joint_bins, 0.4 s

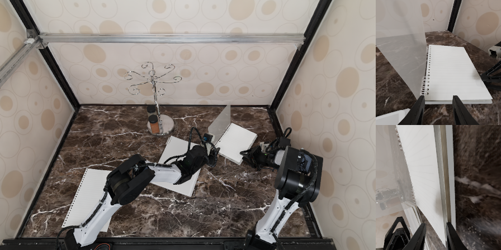R joints -24 110 56 -13 -48 31, 393 -342 32, 54 58 -61, -44 -42 -79, 29. L joints -54 140 89 34 -11 -13, 414 -199 66, 72 -64 -29, -62 -77 16, 39. Camera -124 -57 886, 64 -2 -77, -1 -100 1

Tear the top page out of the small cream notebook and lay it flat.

128 128 128 128 128 128 76 128 128 128 128 128 128 108
